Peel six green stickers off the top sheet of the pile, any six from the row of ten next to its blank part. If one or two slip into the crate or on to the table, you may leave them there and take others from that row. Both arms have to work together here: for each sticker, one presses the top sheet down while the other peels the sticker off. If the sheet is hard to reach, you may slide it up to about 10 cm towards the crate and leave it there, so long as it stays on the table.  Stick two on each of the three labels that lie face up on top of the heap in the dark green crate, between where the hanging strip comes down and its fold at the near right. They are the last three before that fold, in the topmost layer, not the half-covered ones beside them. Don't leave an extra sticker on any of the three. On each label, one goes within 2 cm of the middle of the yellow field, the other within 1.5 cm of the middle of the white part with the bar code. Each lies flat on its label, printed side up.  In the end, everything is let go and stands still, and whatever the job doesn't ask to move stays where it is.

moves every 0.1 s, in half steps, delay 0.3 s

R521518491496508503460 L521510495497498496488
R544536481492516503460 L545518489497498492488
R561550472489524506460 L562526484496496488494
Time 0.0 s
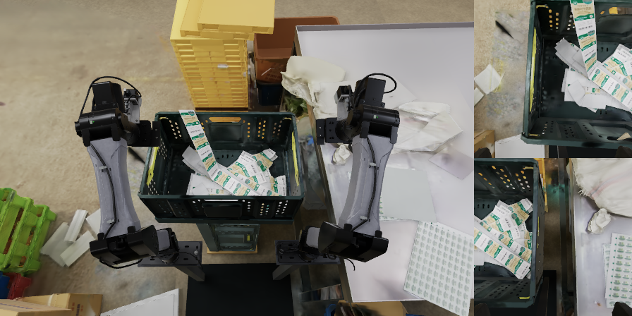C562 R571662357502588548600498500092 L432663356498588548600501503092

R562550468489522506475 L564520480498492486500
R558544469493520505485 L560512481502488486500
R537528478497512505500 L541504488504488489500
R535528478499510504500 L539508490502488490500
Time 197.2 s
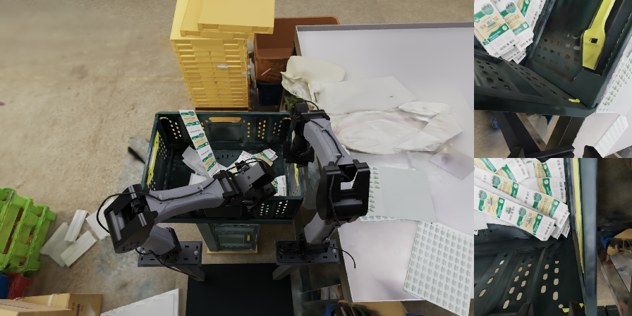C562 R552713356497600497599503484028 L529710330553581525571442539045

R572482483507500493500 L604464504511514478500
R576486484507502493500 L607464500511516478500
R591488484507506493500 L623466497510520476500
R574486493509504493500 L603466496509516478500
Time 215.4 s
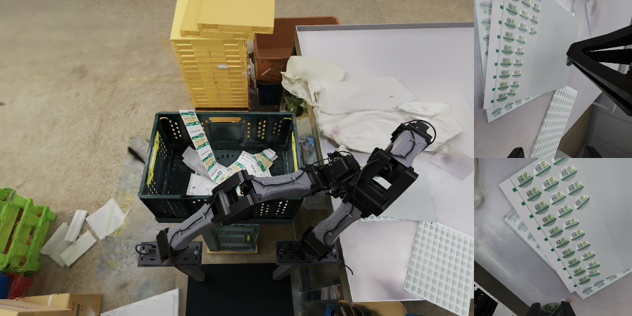C562 R622717351504600505581499441016 L604708336582555513554417510045

R426506493493484505500 L441434499507500495500
R428508491493484505500 L437448496506500499500
R425508489493484505500 L433454498506498501500
R424508490493484505500 L429462497505498503500
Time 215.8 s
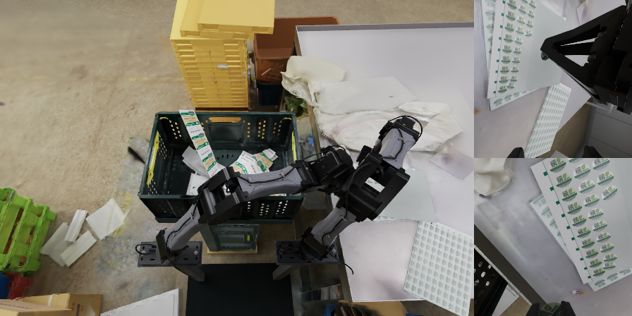C562 R612715352504600505586499449016 L594699336582555514554417510045

R426508491491486505500 L427470497505496505500
R426508491491486505500 L423478500503494506500
R425508489491488505500 L419482500503492506500
R427510485491490505500 L417488503501490506500
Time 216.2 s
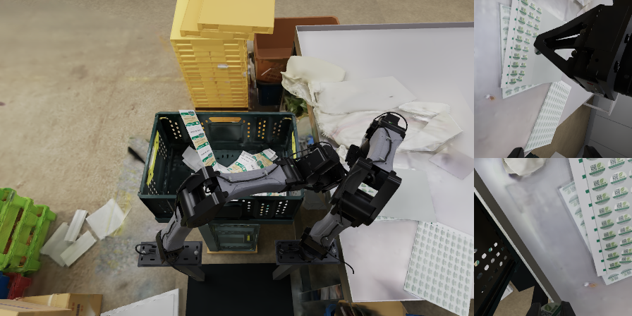C562 R602713352503600505591499458016 L584694336581556516555417512045

R425510487491490505500 L416492505501486506500
R423510488488490504500 L416494509501482506500
R421510488488490504500 L413498511499478506500
R443514484488496504500 L439498513499482504500
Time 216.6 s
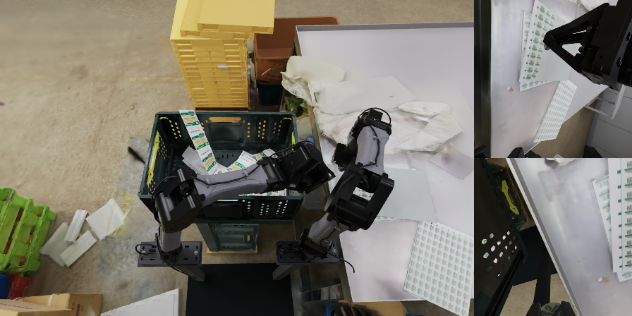C562 R591711353502600505595500468016 L568691335578559518557420515045

R445514484488496504500 L439500513499482506500
R439516485488496504500 L433504514499480506500
R423514488486492504500 L415510511497478509500
R435514486488494502500 L429506513499480506500
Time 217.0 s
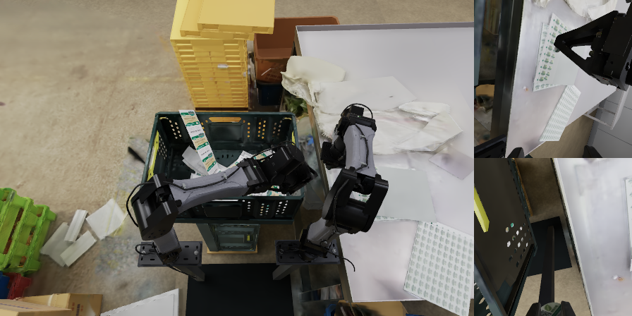C562 R581710354501600504597500475016 L557690335576561522558421520045

R435514488486496502500 L431504515499480506500
R432514490488496502500 L427508513499478508500
R418512494486492502500 L413514513498476510500
R434512494488496502500 L427510511497478509500
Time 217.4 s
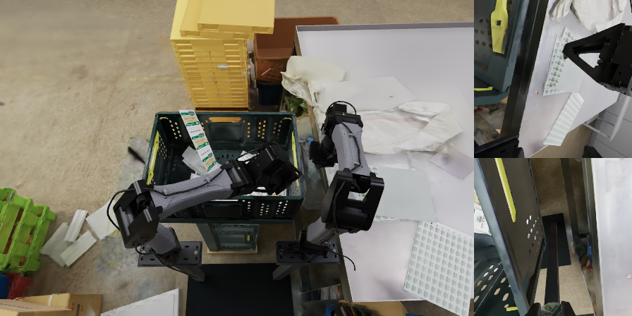C562 R571709355500600502598500483016 L545690336572564527558423526045

R441514497488498500500 L433508512497480509500
R442520503488500500500 L433512512497480509500
R432524504486496500500 L423518512496480511500
R428528505486496500500 L419516511496478511500
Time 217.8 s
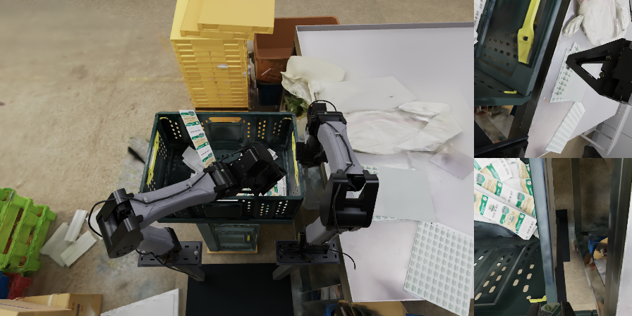C562 R559709354500600499600500490016 L532690336568566532557425533045

R435548500486498500500 L414518509496478513500
R443566497486500500500 L410522508494476515500
R445582496486500500500 L406528506493476517500
R457578497488502500500 L426526505494482515500
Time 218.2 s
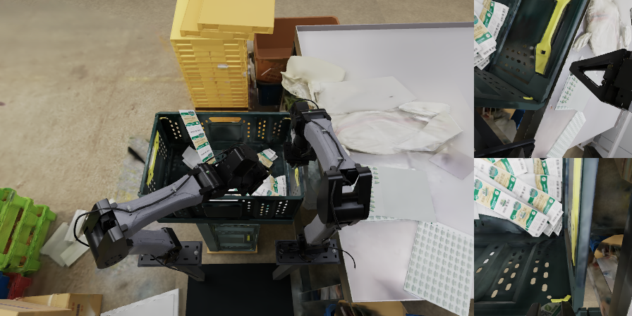C562 R550710355500600496600500496016 L522691337563568536556427540045

R468592491488504502500 L430528503495482517500
R480602491490506502500 L429530501493484517500
R484618486490506502500 L421530500493482519500
R484598490492504501500 L438524502495486517500
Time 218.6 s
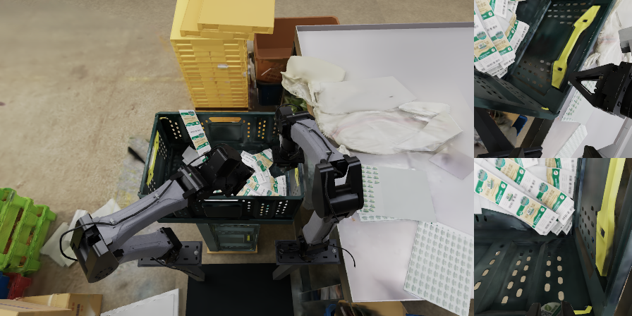C562 R542718355501600492600499500016 L508692338556573540555431548045

R485596492494504501500 L445522498495490517500
R485600494 L445524498495490517500
R486616486492504501500 L437524498495490517500
R487598482492504501500 L451520495496494515500
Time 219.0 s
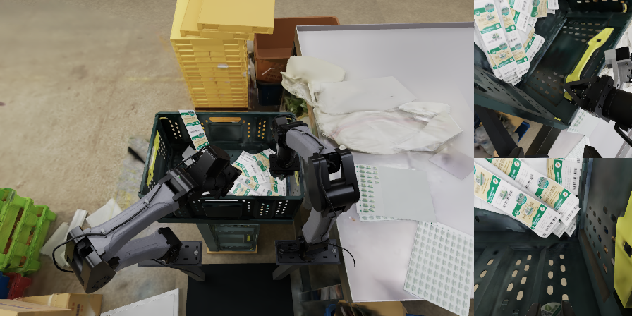C562 R542730353501599489600499499016 L498694338549576542553436555045

R488596486494504503500 L457518495494498515500
R486598486496504503500 L463520494494500515500
R487614480492502501500 L458520492494498515500
R488596477492502501500 L470516490496502511500
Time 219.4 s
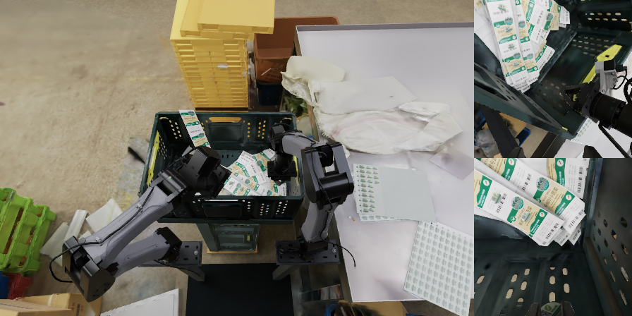C562 R541742352501599488600499499016 L490696338544579543552439560045

R488594477492504501500 L474516490496502511500
R488596477494504503500 L476516491494504511500
R489614469492504501500 L474516492494504511500
R493592465492504501500 L481514493495504509500
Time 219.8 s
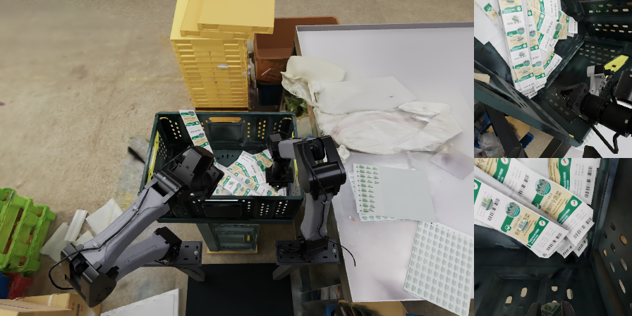C562 R540753352501599486600499499016 L485697338539581543552442562045

R492588463494504501500 L484510490495506509500
R493588467 L488512490495506509500
R494596458494504501500 L487512492495506509500
R495580456492504501500 L491510493495504507500
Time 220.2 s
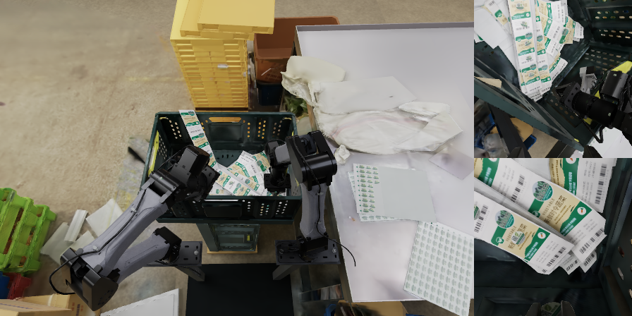C562 R540764350501599485600499499016 L482697337537583542553444564045

R496568460494504501500 L493508495497506507500
R495560464 L495508495497506507500
R496560458494504501500 L495508495497506507500
R499558452492504499500 L497506494497504505500
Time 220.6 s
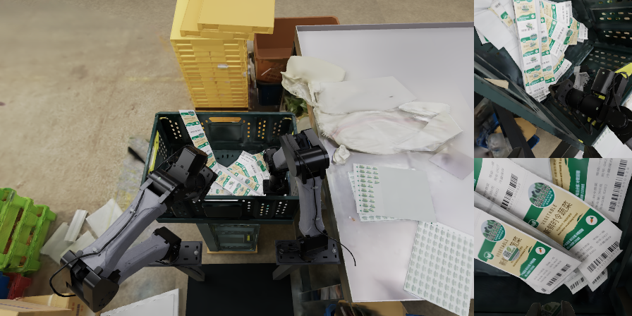C562 R540774349500599485600499499016 L480698336536584541554446565045

R499552452490504500500 L497506496499504504500
R499544456492504499500 L497506496499504504500
R499540456490504500500 L497506496499504504500
R501540455490502500500 L497508496497504505500
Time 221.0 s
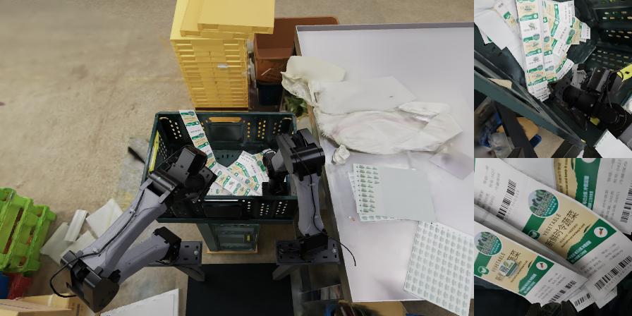C562 R539780348500599486600500499016 L480698336535584540554446565045

R501542453490502500500 L498508498497504505500
R503542453490502500500 L498506498
R501536455490502500500 L500506500
R501530455490504500500
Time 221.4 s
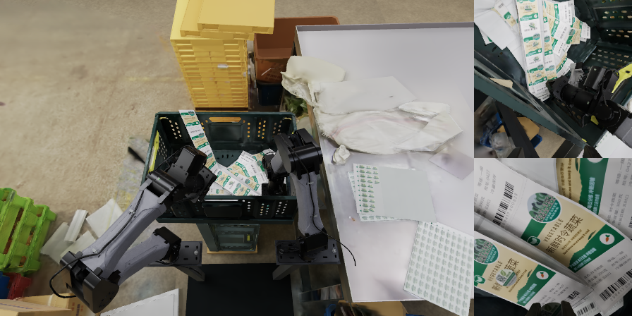C562 R539783348500599487600500499016 L479698336535585540555447564045

R503526455490504500500
R503524455488502500500
R503524453488502498500
R503524453488502498500
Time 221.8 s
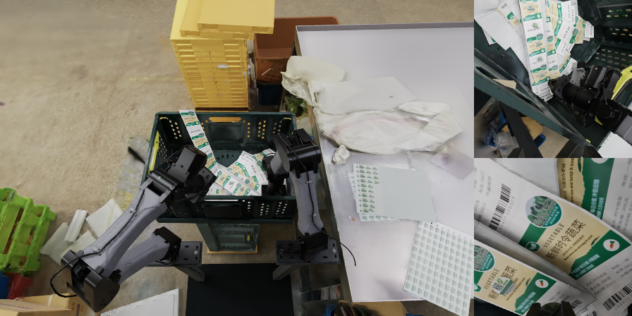C562 R539784348500599488600500499016 L479699335535586539557448564045

R503520457490502498500
R502512473494502499500
R499504494
R499502504
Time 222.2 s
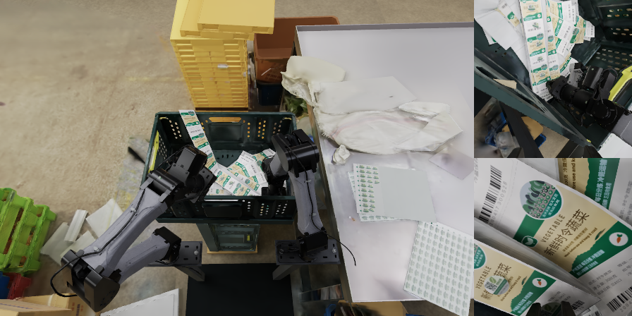C562 R539786344500599484600499499016 L479699335534586538557448564045

hold
hold
R492472528509500503514
R484446551517500507512
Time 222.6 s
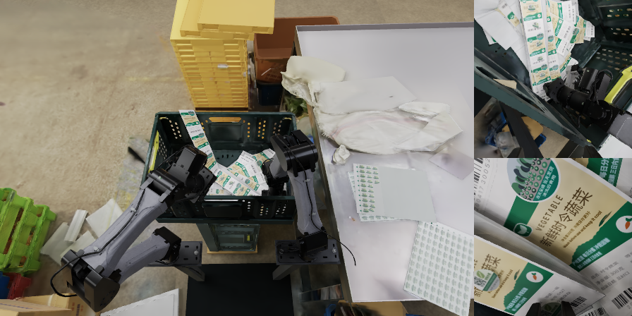C562 R539787342500598482600499498016 L479699335534586538557448564045

R486412565521500507507
R488386569521500505500
R495376547512498500500
R502378524501496496500
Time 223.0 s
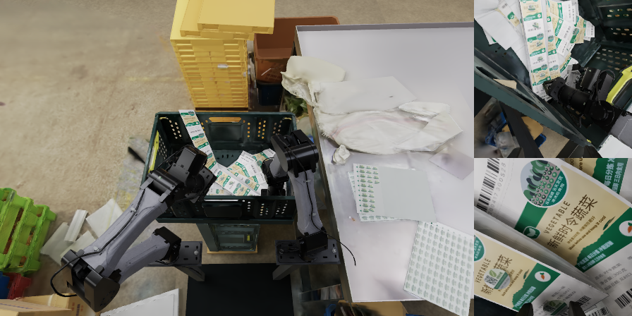C562 R538785345498599486600502498028 L479699335534586538557448564045

R493382517501494494500
R481380519505490493500
R465374526515486494500
R461366534523484492500
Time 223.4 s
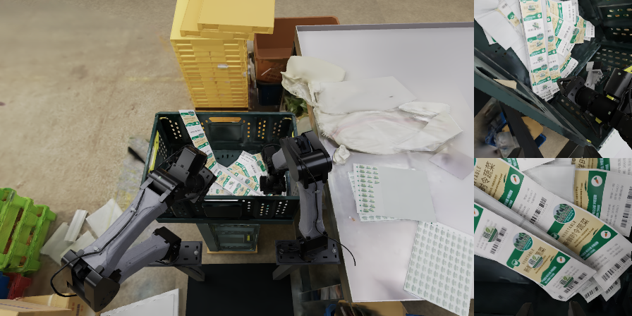C562 R535766353495600495600505498028 L479699335534586538557448564045

R467360537529484493500
R474356538534484495500
R483358531536482495500
R488362524538480496500
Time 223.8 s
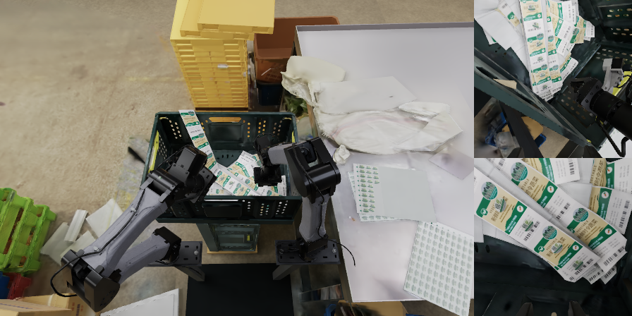C562 R526749357494600504600505508028 L479699335534586538557448564045

R493382521534480495500
R499398520530482495500
R503430522521486495500
R507450519517490493500
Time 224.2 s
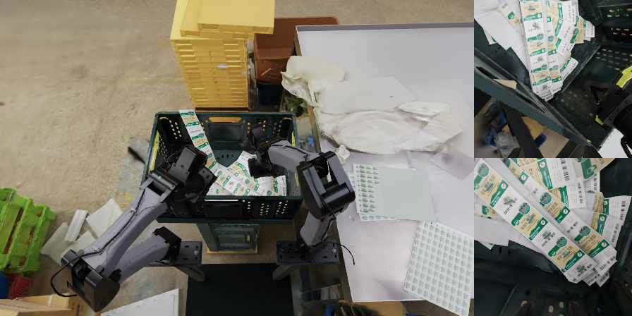C562 R522731360492598519598505517028 L479699335534586538557448564045

R507460517515494494500
R505462519514496496500
R503462520514496498500
R503460520514496498500
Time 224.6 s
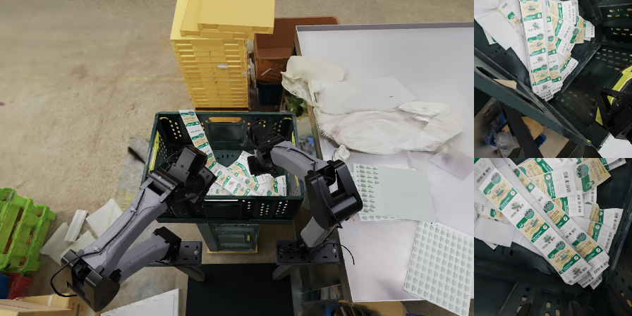C562 R522727360492597522598503521028 L479699335534586538557448564045

R503464520514498498500
R502474514510498498500
R503490506
hold
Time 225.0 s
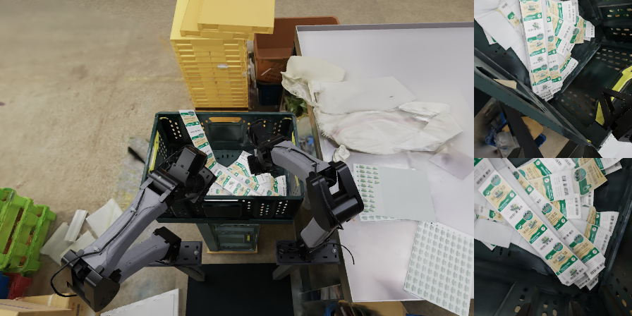C562 R522725361493597525597502523028 L479699335534586538557448564045

hold
hold
hold
hold
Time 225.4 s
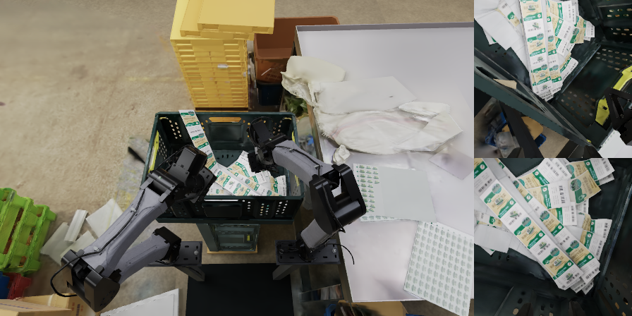C562 R522722362493596528597500524028 L479699335534586538557448564045

hold
hold
hold
hold
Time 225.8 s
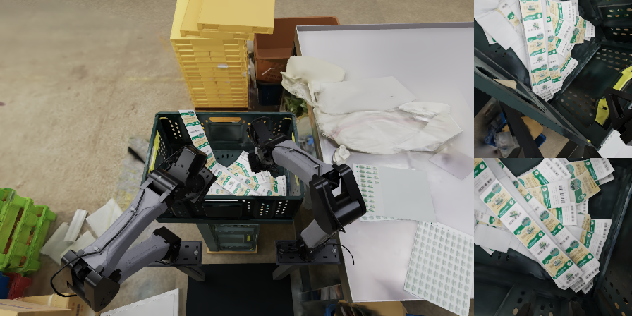C562 R522722362493596528597500524028 L479699335534586538557448564045

hold
hold
hold
hold
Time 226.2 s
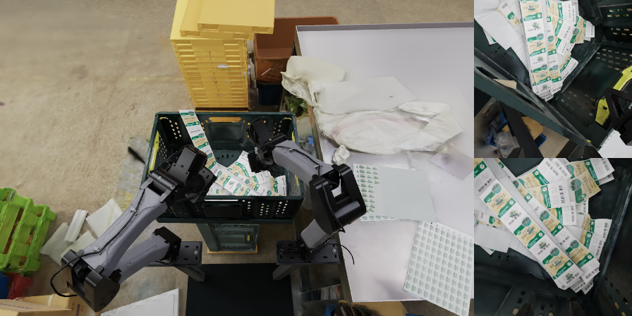C562 R522722362493596528597500524028 L479699335534586538557448564045

hold
hold
hold
hold
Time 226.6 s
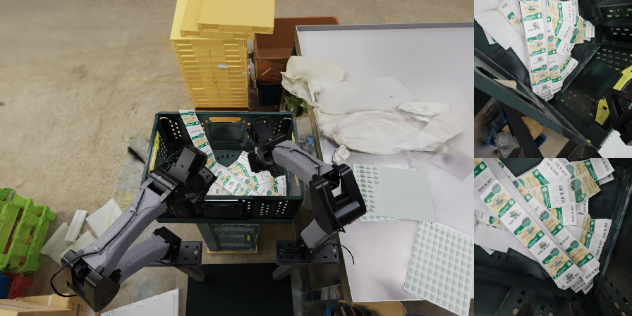C562 R522722362493596528597500524028 L479699335534586538557448564045

done
